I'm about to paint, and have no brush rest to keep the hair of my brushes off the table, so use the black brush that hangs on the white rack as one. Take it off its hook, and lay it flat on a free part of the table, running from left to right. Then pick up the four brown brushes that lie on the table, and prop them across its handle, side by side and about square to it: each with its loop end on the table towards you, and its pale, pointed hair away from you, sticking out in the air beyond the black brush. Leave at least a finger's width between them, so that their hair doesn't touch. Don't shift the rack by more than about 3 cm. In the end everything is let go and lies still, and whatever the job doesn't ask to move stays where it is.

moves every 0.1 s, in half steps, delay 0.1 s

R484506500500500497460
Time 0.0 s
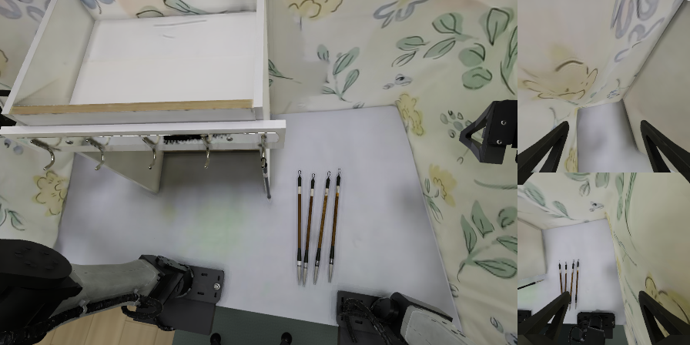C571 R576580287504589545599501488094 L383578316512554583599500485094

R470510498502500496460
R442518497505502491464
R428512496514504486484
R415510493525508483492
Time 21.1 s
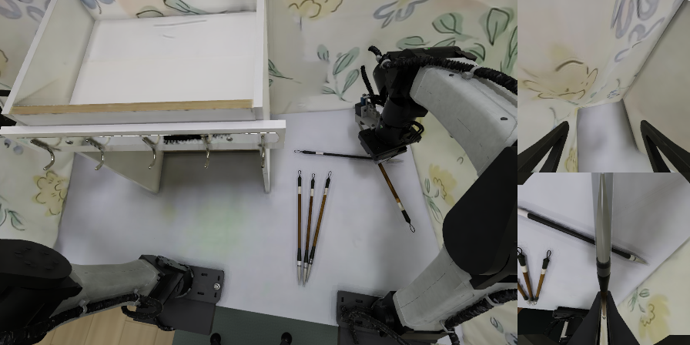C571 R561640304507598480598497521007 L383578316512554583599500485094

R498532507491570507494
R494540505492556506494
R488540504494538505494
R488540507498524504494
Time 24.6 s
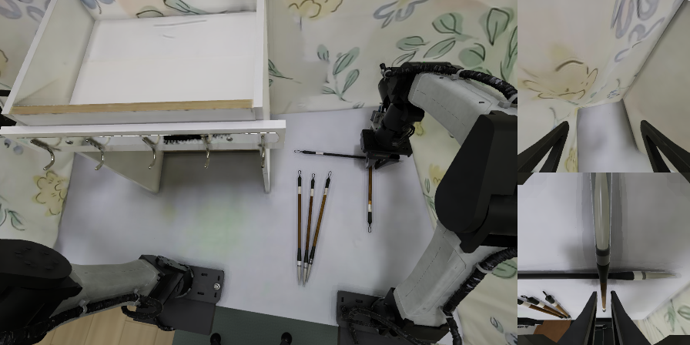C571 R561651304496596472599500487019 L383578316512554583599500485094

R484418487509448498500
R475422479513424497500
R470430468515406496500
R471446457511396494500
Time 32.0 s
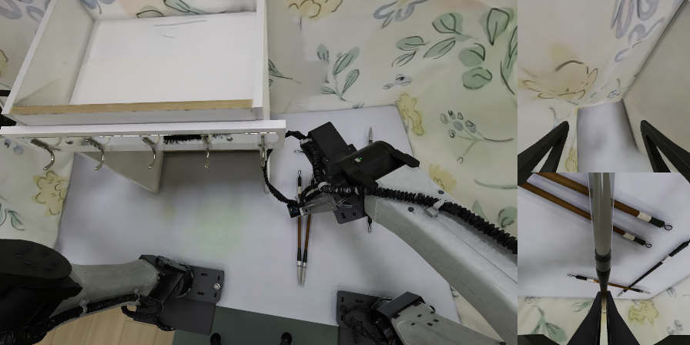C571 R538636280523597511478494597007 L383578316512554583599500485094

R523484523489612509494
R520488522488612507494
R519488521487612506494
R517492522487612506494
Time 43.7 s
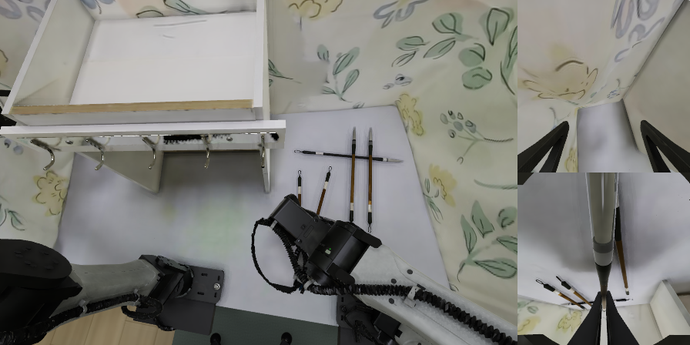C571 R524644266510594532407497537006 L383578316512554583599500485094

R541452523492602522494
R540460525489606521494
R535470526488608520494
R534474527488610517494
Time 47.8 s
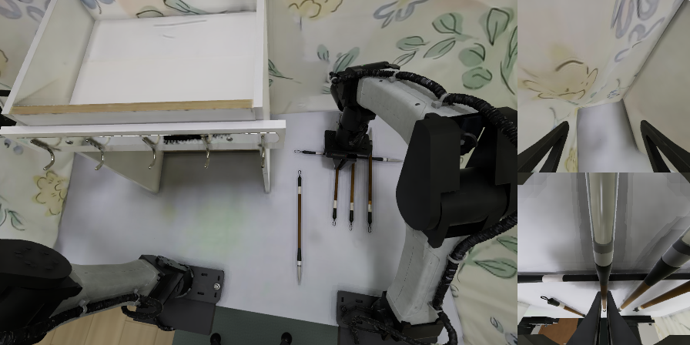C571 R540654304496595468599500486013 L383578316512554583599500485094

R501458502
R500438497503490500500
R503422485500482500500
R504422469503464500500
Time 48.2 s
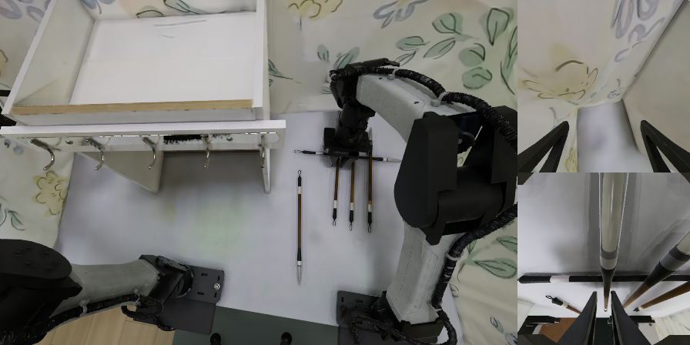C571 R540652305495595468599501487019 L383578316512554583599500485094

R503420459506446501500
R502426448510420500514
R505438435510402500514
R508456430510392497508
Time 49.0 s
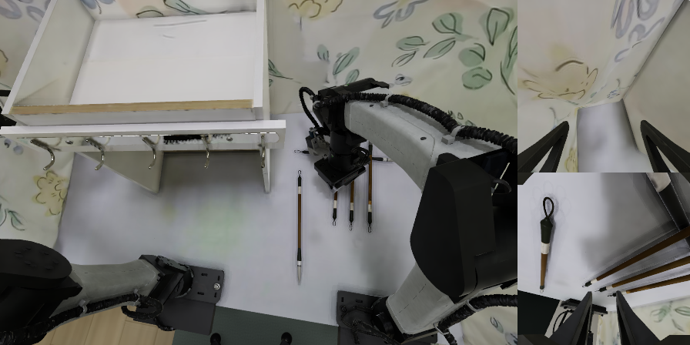C571 R537646287512595470581508558033 L383578316512554583599500485094

R499490470524382501500
R492492473522382503500
R489492476522382503500
R482492481521384501500
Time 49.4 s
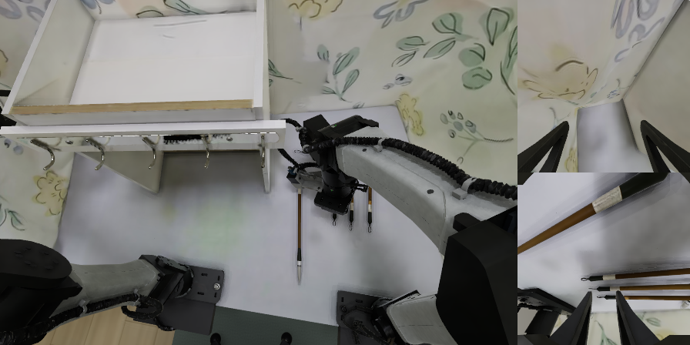C571 R535648275521596485532508594033 L383578316512554583599500485094

R478492479523384500500
R471486482523386500500
R465482482520386499500
R459476487520388499500
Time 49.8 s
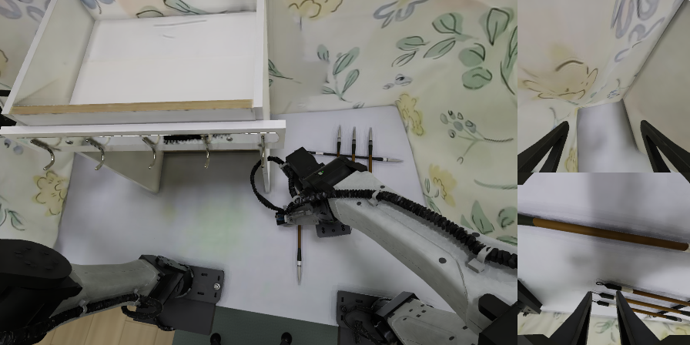C571 R532649268523597498483506598033 L383578316512554583599500485094

R455474485519388498500
R452470482519388495500
R450466481519390495500
R452466484519396495500
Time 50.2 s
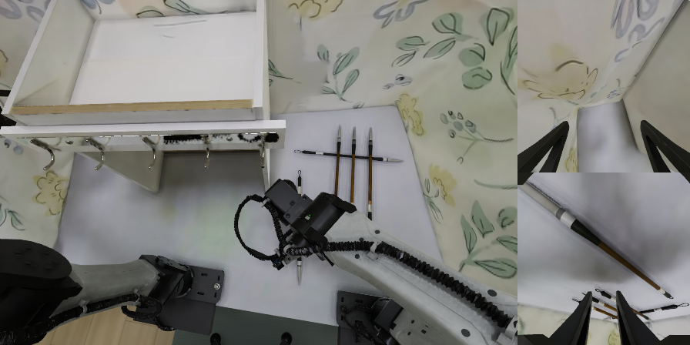C571 R523647261518597515428503570033 L383578316512554583599500485094

R457466488518404496500
R465470492518418496500
R471472495518430496500
R479474499517448499500
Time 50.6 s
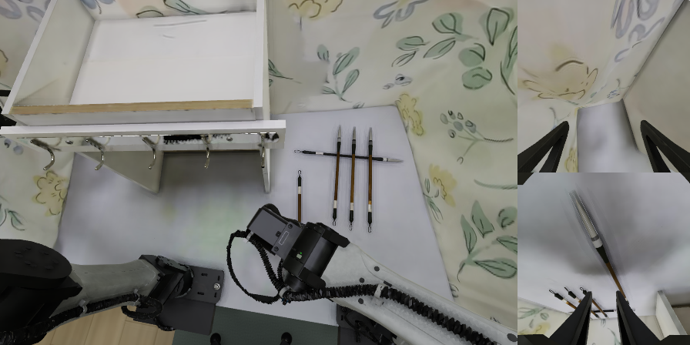C571 R517645257512597522407503537033 L383578316512554583599500485094

R485476504516460500500
R493478511515474503500
R497482512515484503500
R500482513515490503500
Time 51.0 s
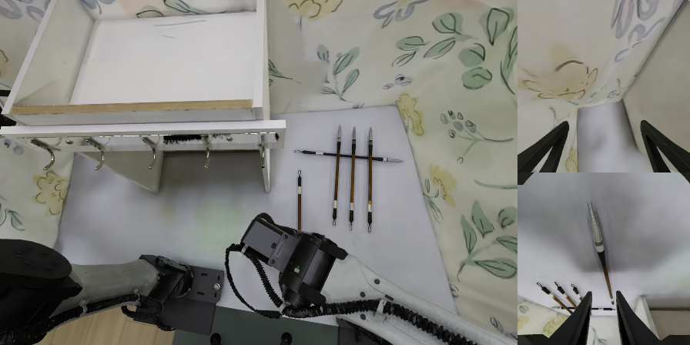C571 R514644256509597524402504519033 L383578316512554583599500485094

R500482513515492503500
R500482513514494504500
R500482513514494504500
R500484510512496506500
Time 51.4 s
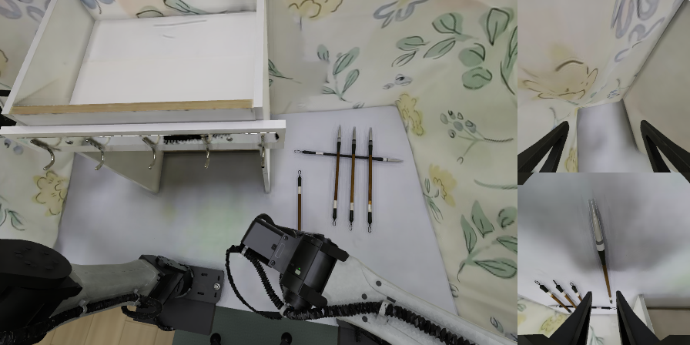C571 R514643256508596526402503518033 L383578316512554583599500485094

R501490507510498503500
R501496504
hold
hold
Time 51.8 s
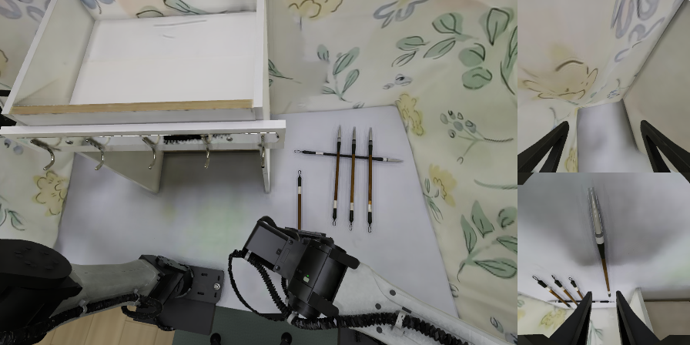C571 R514642258506595531401501516033 L383578316512554583599500485094

hold
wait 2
R501520502
R500538503
R502554506
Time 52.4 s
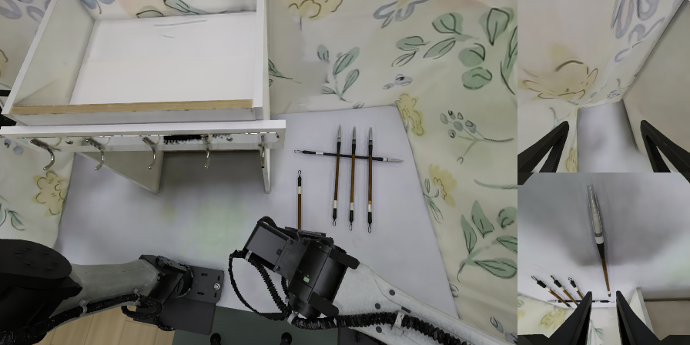C571 R515643258506595532401501516033 L383578316512554583599500485094

R499560511
R496556514
R491548515
R491536515
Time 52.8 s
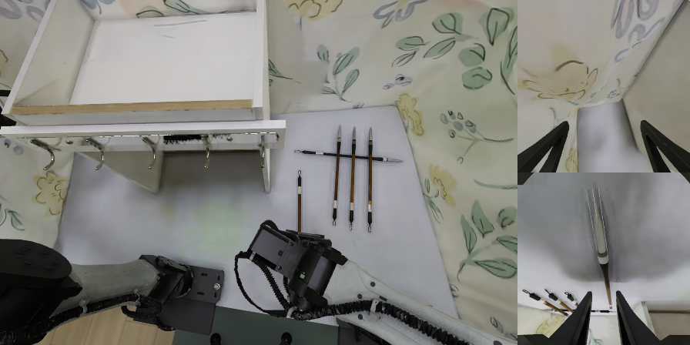C571 R515651257507595531401502515033 L383578316512554583599500485094

R494530512
R497522510
R501516507
R504512505
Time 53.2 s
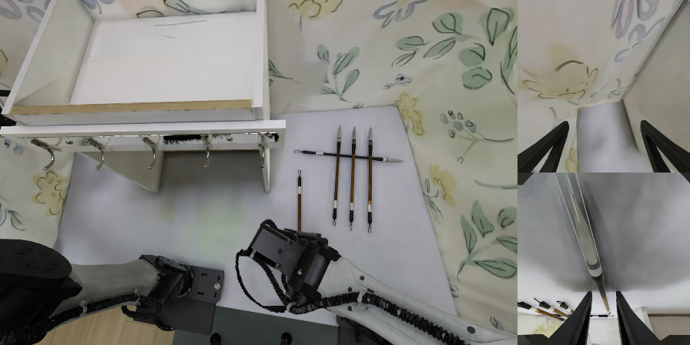C571 R514654258505595532401500515033 L383578316512554583599500485094

R505510503
R508510504
R507508502
R504506499
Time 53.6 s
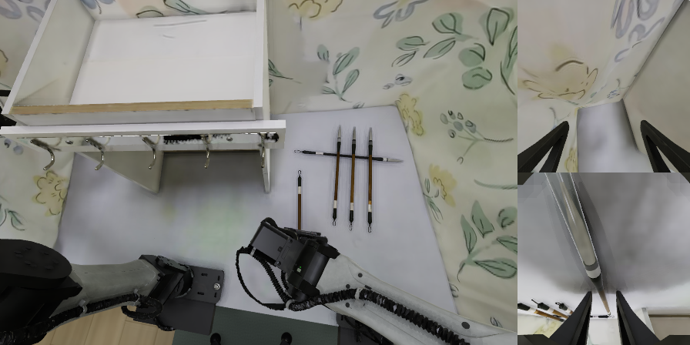C571 R514655259505594532401500515033 L383578316512554583599500485094

R503506498
R503506498
R503506498496498498466
R503506498496496498466
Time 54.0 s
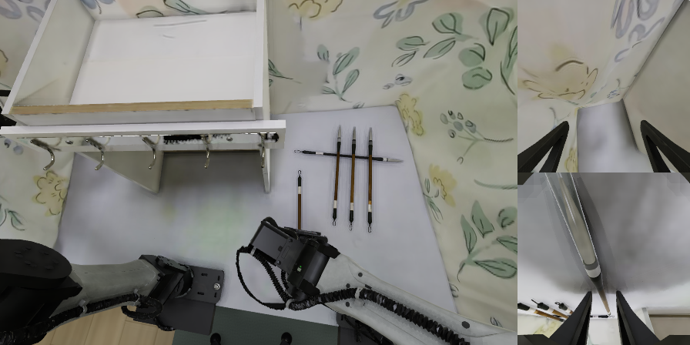C571 R514655260504594533401499515014 L383578316512554583599500485094

R505506496496496498486
R507506492496498498494
R507488492496498498494
R507470492496500498494
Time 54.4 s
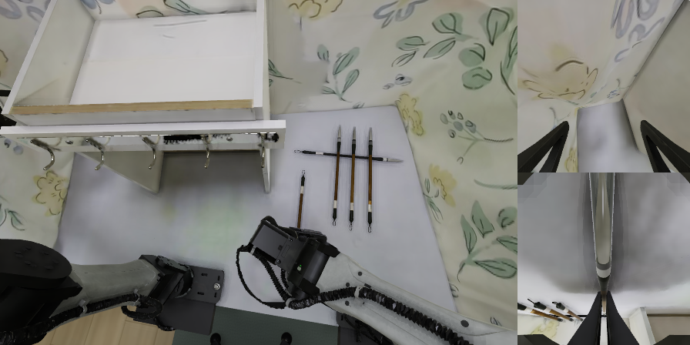C571 R514655260504594533401500514006 L383578316512554583599500485094

R510446497494506499494
R513422500494514502494
R517414512496534511494
R524420514494550518494
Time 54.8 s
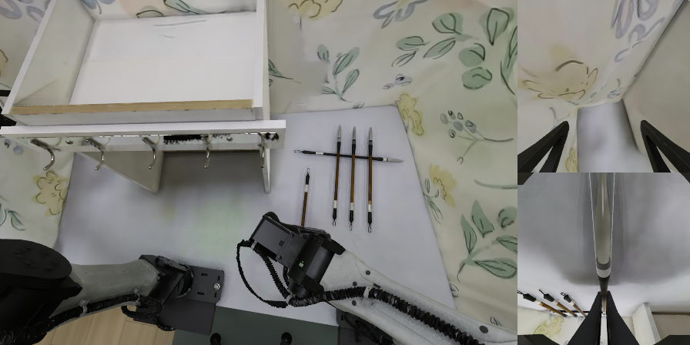C571 R515650261507595531402501517006 L383578316512554583599500485094

R542438518491572520494
R548446518487586523494
R547452524489594524494
R541454526490598526494
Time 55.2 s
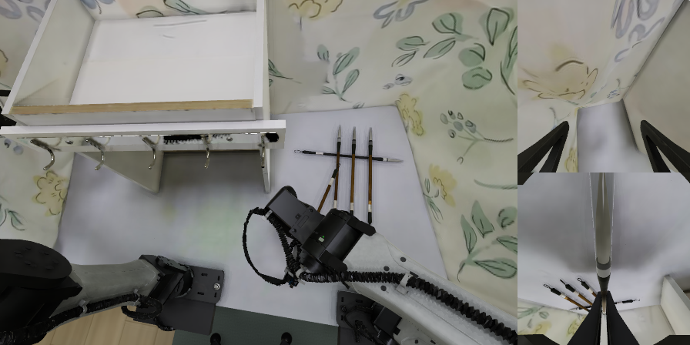C571 R522643266510596525414496551006 L383578316512554583599500485094

R536458530490600526494
R534464530489602524494
R529472533488602520494
R524476534486604518494
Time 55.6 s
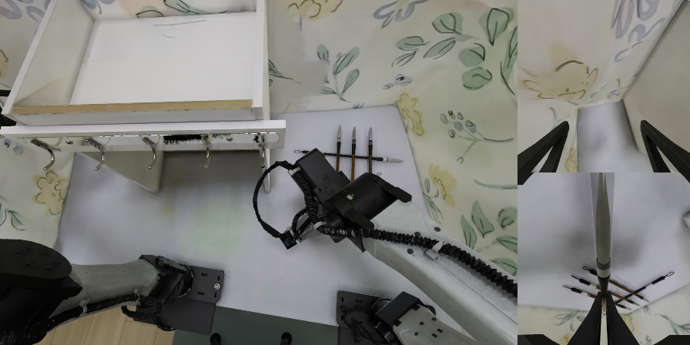C571 R531639274511598515456491589006 L383578316512554583599500485094

R517478538487604516494
R512476541487606513494
R506478543485606510494
R502478542485606507494
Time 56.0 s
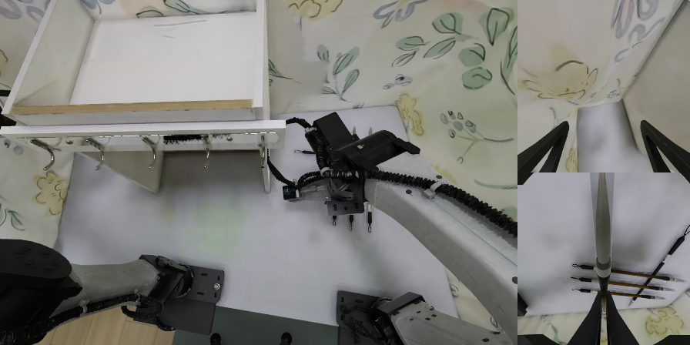C571 R535638283511599504506495600006 L383578316512554583599500485094

R497480541484608505494
R494480538484610502494
R490482539483610501494
R487486536482612499494
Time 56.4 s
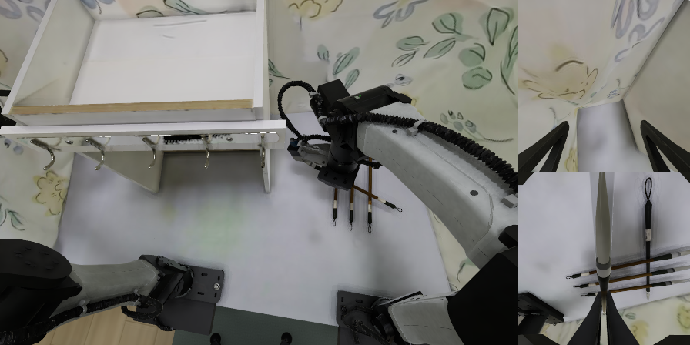C571 R535637292510599495549499587006 L383578316512554583599500485094

R483490534480612498494
R482492532479612496494
R480498529478610495494
R480502526478610495494
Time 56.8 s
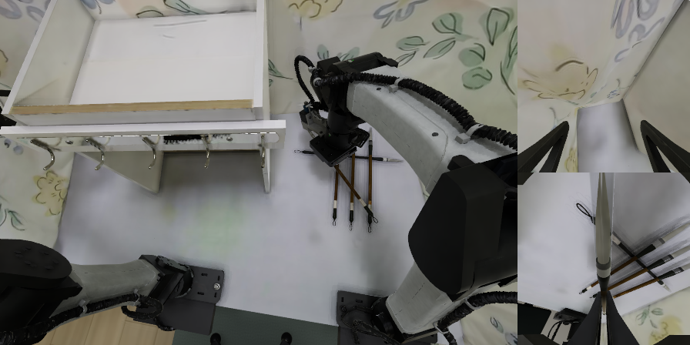C571 R533639303506599485586502551006 L383578316512554583599500485094

R480508516478600495494
R480514511479590493494
R482522504481574495494
R483530501485560497494
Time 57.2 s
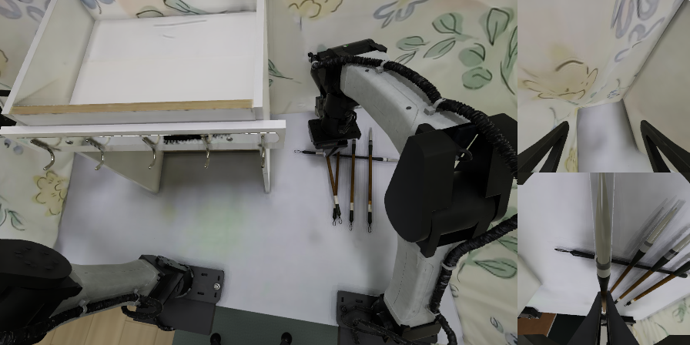C571 R531644310500597476600501504006 L383578316512554583599500485094

R486532496488540497494
R489530496493524501494
R489526499497514502494
R489528499498508501494
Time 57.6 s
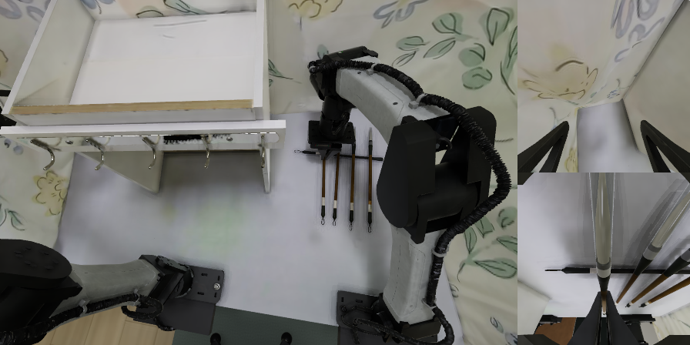C571 R531650309498596472600499491006 L383578316512554583599500485094

R490526500498508501494
R490524500498508501494
R490516500498506501494
R492508499498506501494
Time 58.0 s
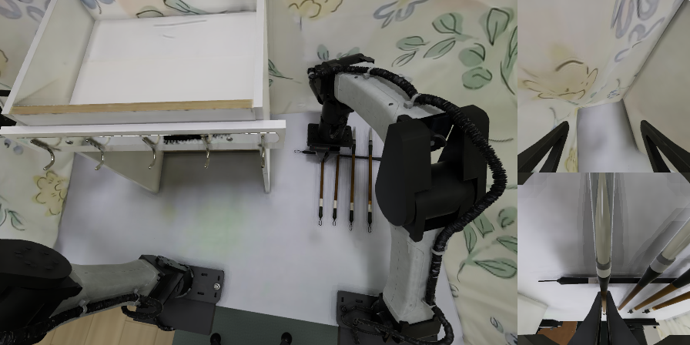C571 R531653310498596472599499489006 L383578316512554583599500485094

R490504497497506502494
R490504497
R490504497
R490504497
R493502498
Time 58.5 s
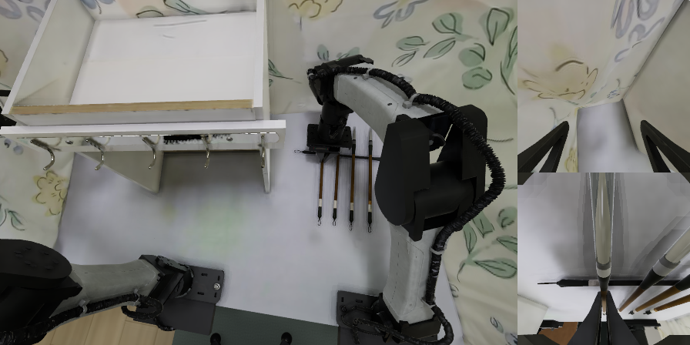C571 R530653309497596472599500488006 L383578316512554583599500485094

R494500499
R494500499
R494500499
R496500501
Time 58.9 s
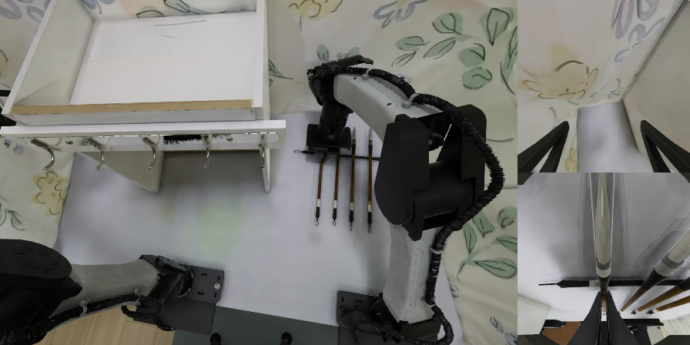C571 R530653309496596471599499486006 L383578316512554583599500485094

hold
hold
hold
hold
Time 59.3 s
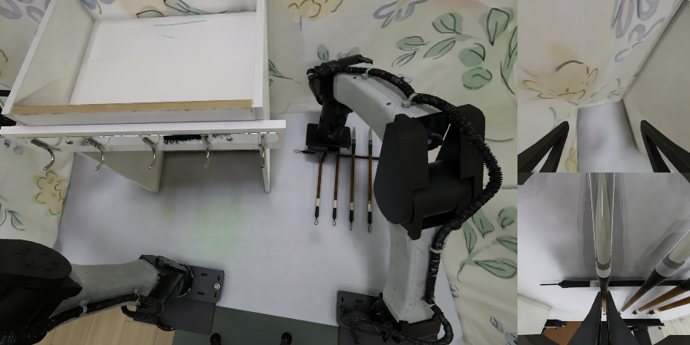C571 R530653310496596471599500486006 L383578316512554583599500485094

hold
R500500497500498500514
R500500497500498500514
R500486497500498500512
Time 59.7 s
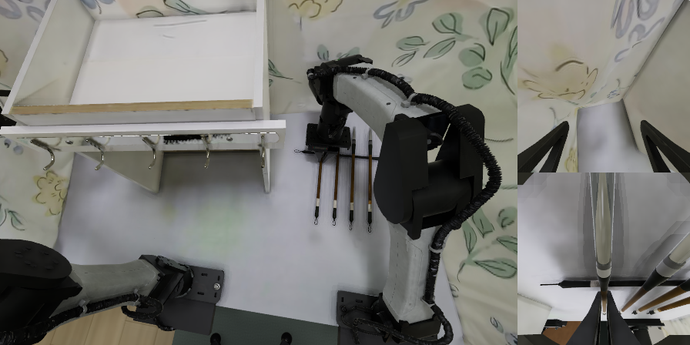C571 R530654310496596471599500486013 L383578316512554583599500485094

R503468500
R506438498506498498500
R509410495509498498500
R520388484519498495500
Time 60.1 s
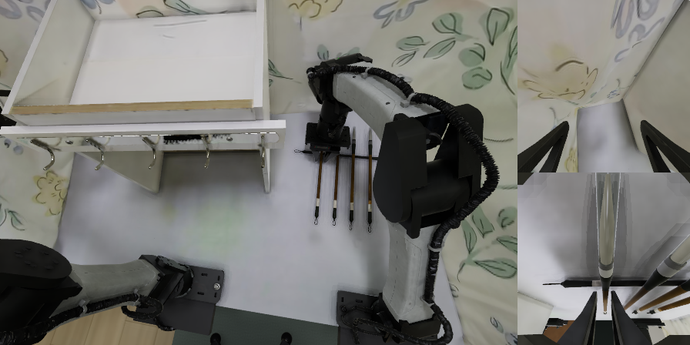C571 R529652310495595470599500486019 L383578316512554583599500485094

R528364478533498494500
R539354472547498491540
R545364472554498488540
R545394482556498487522
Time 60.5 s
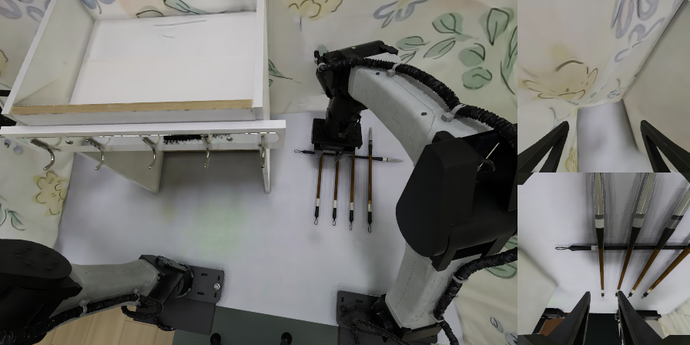C571 R531638305495598480599503486048 L383578316512554583599500485094

R545418492556500487500
R540434502551500487500
R536438510548500487500
R531446516543500489500
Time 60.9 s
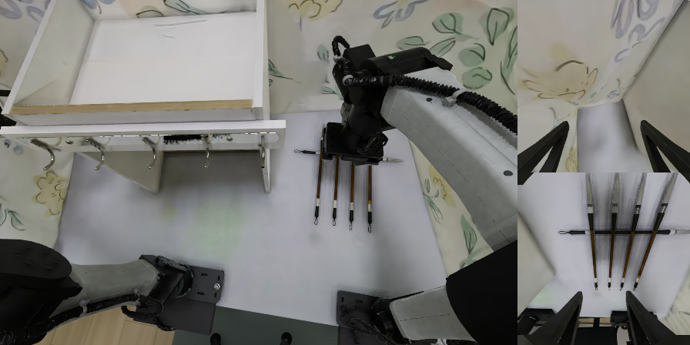C571 R536627299498600499599502487059 L383578316512554583599500485094

R526452517538502490500
R522460518531502491500
R521466519527502492500
R518468519525500493500
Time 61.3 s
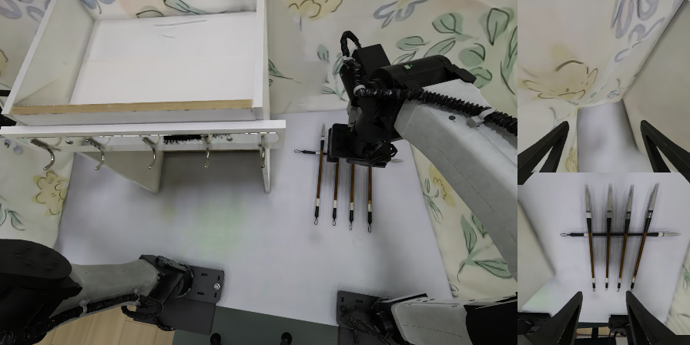C571 R537625299499600505599502487059 L383578316512554583599500485094

R518468516522500493500
R517468515522502493500
R518466516522502493500
R514470514521502494500
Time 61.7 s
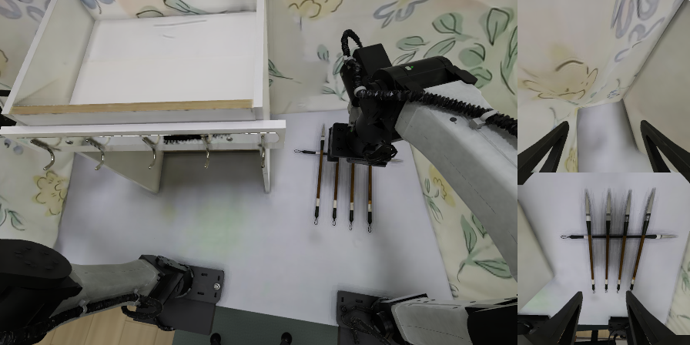C571 R538624299500600509599501487059 L383578316512554583599500485094

R510478510515500496500
R505492506506500498500
R502500503
hold
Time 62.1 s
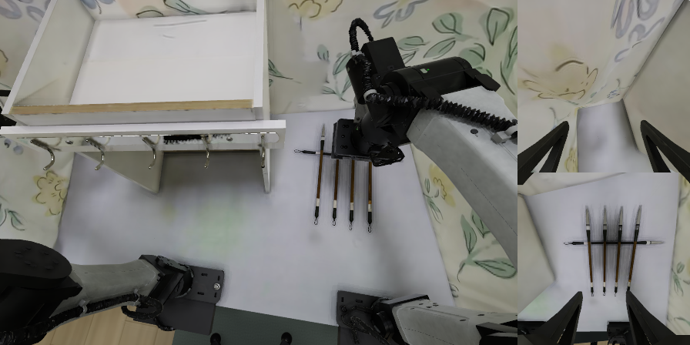C571 R539621301502599516599500487059 L383578316512554583599500485094

hold
hold
hold
hold
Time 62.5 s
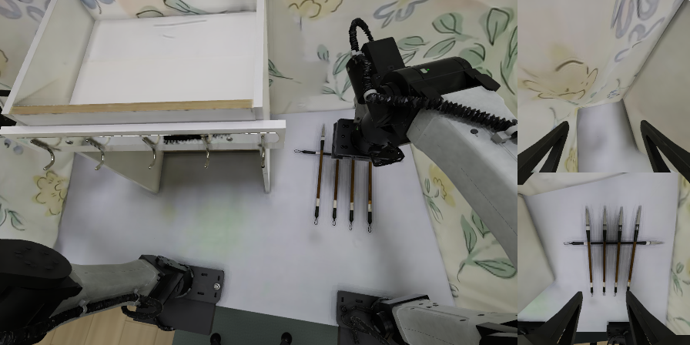C571 R539621301502599516599500487059 L383578316512554583599500485094

hold
hold
hold
hold
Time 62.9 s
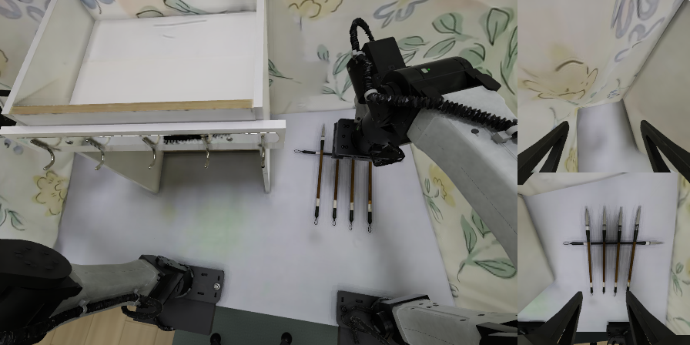C571 R540621301502599516599500487059 L383578316512554583599500485094

hold
hold
hold
